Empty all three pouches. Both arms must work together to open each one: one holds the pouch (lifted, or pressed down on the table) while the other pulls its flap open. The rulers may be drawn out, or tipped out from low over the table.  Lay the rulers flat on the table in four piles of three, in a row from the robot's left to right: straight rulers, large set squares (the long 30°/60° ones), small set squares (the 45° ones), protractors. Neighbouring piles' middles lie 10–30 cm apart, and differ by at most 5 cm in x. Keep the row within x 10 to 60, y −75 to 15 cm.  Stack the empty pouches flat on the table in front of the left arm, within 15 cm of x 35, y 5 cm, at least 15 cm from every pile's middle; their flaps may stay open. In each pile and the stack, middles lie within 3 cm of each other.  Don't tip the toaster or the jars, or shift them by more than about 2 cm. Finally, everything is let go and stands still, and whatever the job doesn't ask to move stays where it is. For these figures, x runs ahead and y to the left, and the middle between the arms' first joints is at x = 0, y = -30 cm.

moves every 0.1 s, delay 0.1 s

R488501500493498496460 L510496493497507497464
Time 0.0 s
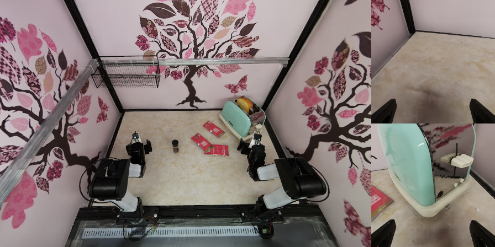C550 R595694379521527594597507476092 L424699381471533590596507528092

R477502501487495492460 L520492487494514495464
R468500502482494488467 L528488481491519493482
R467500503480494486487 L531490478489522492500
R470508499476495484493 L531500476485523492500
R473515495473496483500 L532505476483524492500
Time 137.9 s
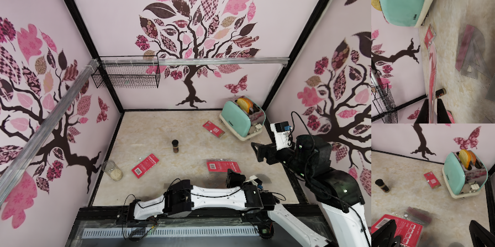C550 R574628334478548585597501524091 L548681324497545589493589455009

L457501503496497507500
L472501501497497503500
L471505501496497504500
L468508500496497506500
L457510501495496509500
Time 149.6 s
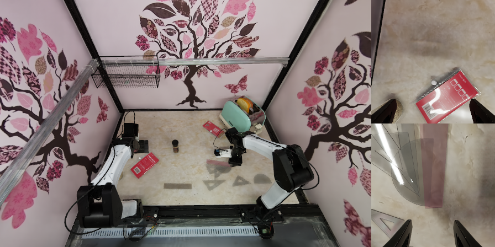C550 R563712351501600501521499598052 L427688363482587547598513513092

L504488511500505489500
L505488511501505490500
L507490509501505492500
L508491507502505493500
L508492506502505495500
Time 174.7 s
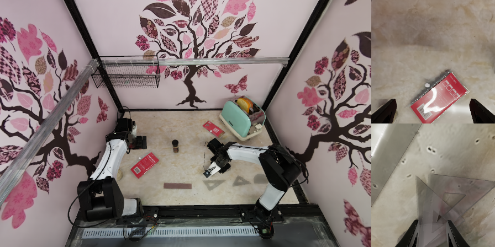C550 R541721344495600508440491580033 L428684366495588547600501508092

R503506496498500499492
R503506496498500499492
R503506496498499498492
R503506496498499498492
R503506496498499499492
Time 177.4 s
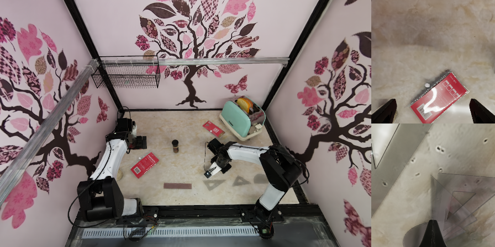C550 R542721342498600506440494580000 L428684366495588547600501508092

R497477503
R497482503
R498485502
R497485503
R496485504502499502500
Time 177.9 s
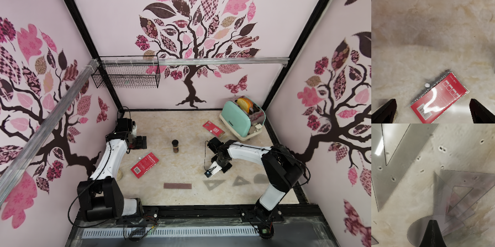C550 R542718342499600504440496580000 L428684366495588547600501508092

R496487504502499502500
R497492503
R500497500
hold
hold
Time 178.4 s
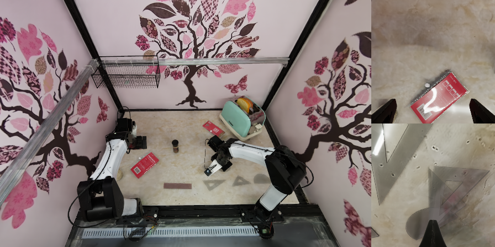C550 R542714343497600506440493580000 L428684366495588547600501508092

hold
hold
hold
R499498501500500501540
R499496501500500501540
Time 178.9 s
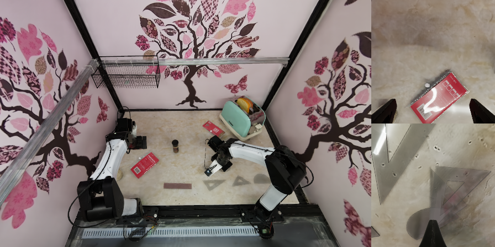C550 R542714343497600506439494579008 L428684366495588547600501508092

R499494501500500501540
R499493500500500500540
R499495499500500500532
R500498499500501500512
hold
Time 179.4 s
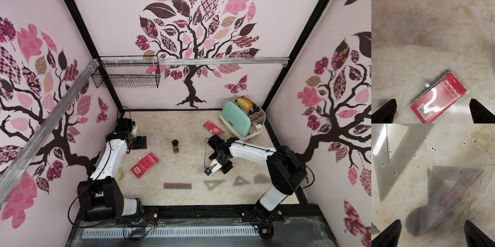C550 R541713343496600506439493579079 L428684366495588547600501508092

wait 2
R496502498499508500500
R491504497498516499500
R486506497498522499500
R483508497497525499500
R484512496496527498500
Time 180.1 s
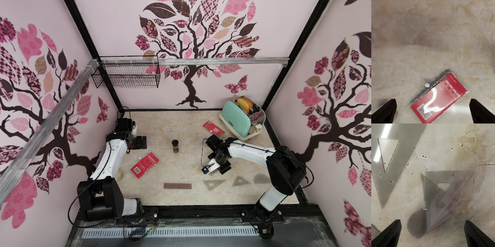C550 R538712343496600507450492586079 L428684366495588547600501508092

R486513496496528498500
R485513496496528498500
R485512496496529498500
R486514497497527498500
R487516496497525498500
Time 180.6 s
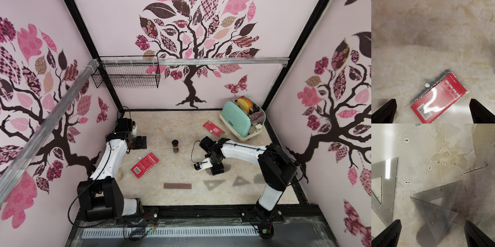C550 R532714342498600504479495598079 L428684366495588547600501508092

R492520497497518498500
R494523499498512498500
R496521501499507499500
R496519502500503500500
R497519501
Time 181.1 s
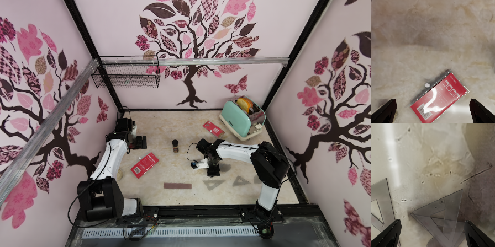C550 R530718342501600502496498600079 L428684366495588547600501508092

R498520499
R500519497
R501517497
R501514497
R501514497
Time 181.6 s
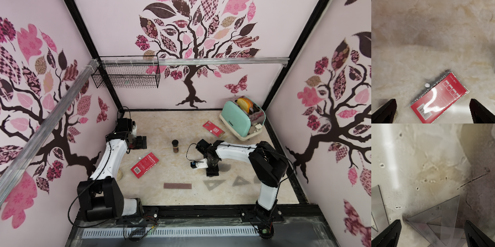C550 R529720343500600503497497600079 L428684366495588547600501508092

R502514496
R502514496
R502512496499501498495
R500506498499501499495
R500505499500501500492
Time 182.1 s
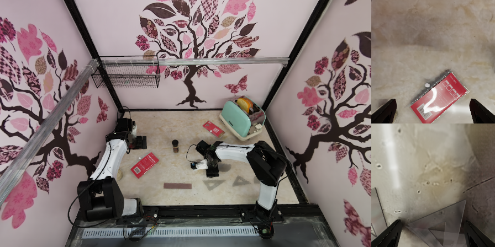C550 R530722342501600502497498600076 L428684366495588547600501508092

R500505500500500500492
R500505500500500499492
R501505499500500499492
R502505499500500499492
R502505499500500499492
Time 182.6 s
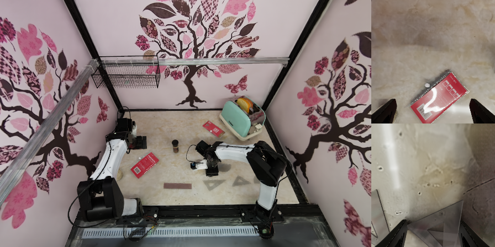C550 R529722342500600502497498600062 L428684366495588547600501508092

R503505499499500499492
R503505499499500499492
R503505499499500499495
R503505499500500499506
R503496499
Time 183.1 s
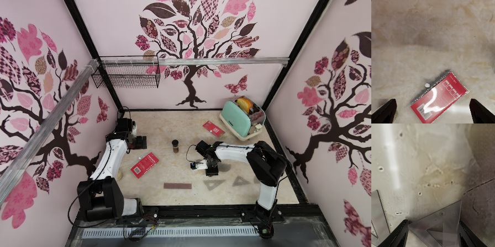C550 R529722342500600502497498600060 L428684366495588547600501508092

R503487499
R502479500
R501471501
R501471501
R499474503
R499478503
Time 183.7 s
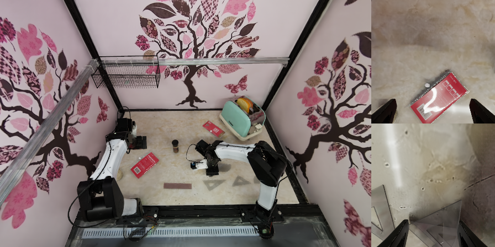C550 R530721341502600500498500600060 L428684366495588547600501508092

R499480503
R498480504
R497480505503500502500
R497482505
R499489503
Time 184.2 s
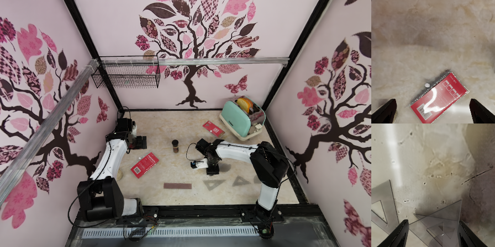C550 R530717341501600501498499600060 L428684366495588547600501508092

R502497500
R503501499
R502502500
hold
hold
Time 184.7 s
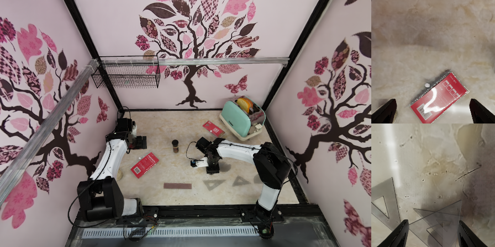C550 R530715342501600502498498600060 L428684366495588547600501508092

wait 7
R498500489
R497498479499501500500
R496494466499502500500
R494489459500504501500
R495487458501505501500
R498491471500505500500
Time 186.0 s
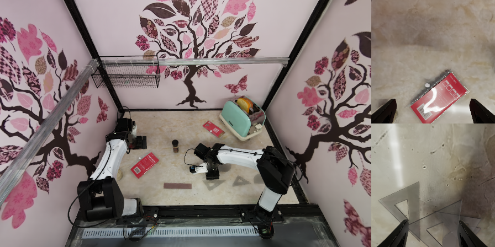C550 R528714332501600502497498600060 L428684366495588547600501508092

R501501477499506499500
R502509480499505499500
R502511481499504499500
R498510489
R495508497501503503500
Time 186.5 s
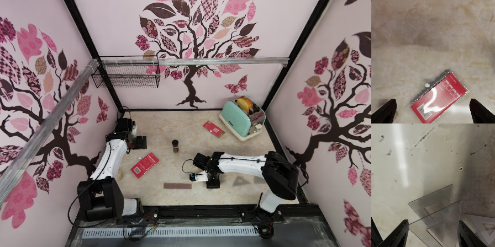C550 R528716322503600501500499600060 L428684366495588547600501508092

R496509501501503503500
R497510500
R497508500
R497509500
R498511499
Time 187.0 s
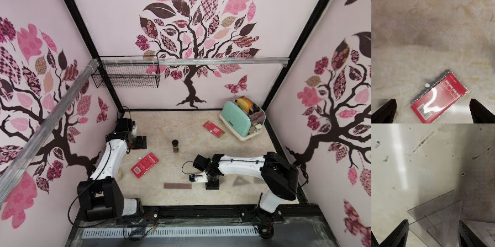C550 R527718322501600502502498600060 L428684366495588547600501508092

R500512499
R500513498
R500510499
R500508499
R500506499499500499514
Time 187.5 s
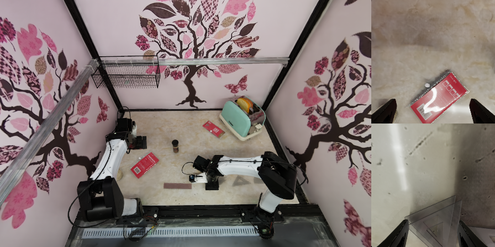C550 R527720322500600503502497600060 L428684366495588547600501508092

R500505498499500499514
R501505498499500499509
R501505498
R501504498
R501503498
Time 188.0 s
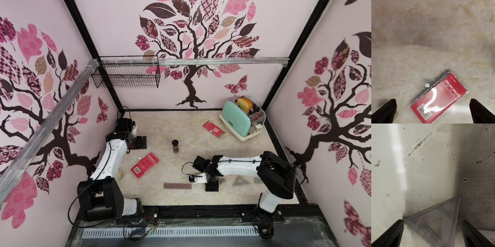C550 R527721322501600502502498600073 L428684366495588547600501508092

hold
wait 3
R499492499
R499484499
R501472504500498500506
R501461510500495501506
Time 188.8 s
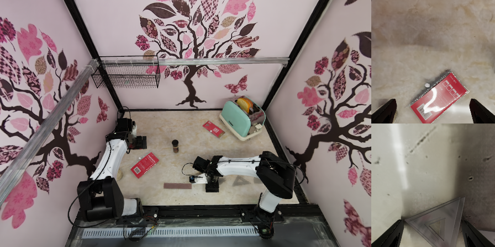C550 R528721321503600501502499600074 L428684366495588547600501508092

R504464520501488502500
R509473526501482502500
R515485530500477500500
R516490531500473500500
R513492534500471500500
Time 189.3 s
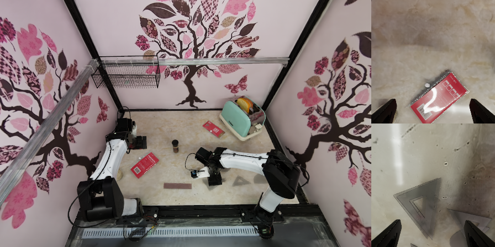C550 R530714329501600502488498599079 L428684366495588547600501508092

R512494533500471500500
R509495524500477500500
R508495521500477500500
R506495519500478500500
R506495520500480500500
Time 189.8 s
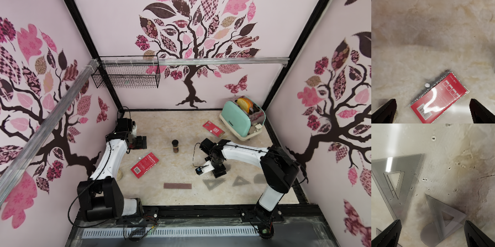C550 R534713338500600502464498593079 L428684366495588547600501508092

R505495514500486500500
R504494511500488500500
R504494511500489500500
R504495512500489500500
R505495512500490499500
